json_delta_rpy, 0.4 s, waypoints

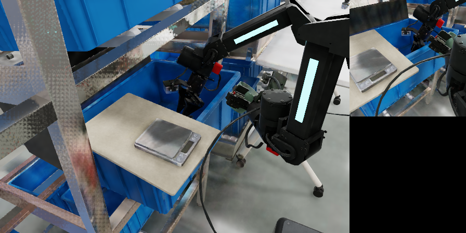R 558 -37 24, 23 43 -87, -71 69 16, 46. L 352 -14 182, 58 -81 -12, 74 46 49, 69. Camera 210 635 610, 38 -68 -62, -87 -49 0

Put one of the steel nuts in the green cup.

{"right": {"position": {"x": -0.3, "y": 0.0, "z": -72.1}, "rotation": {"roll": 0.2, "pitch": 0.9, "yaw": 0.1}, "grip": 0.52}, "left": {"grip": 0.72}}
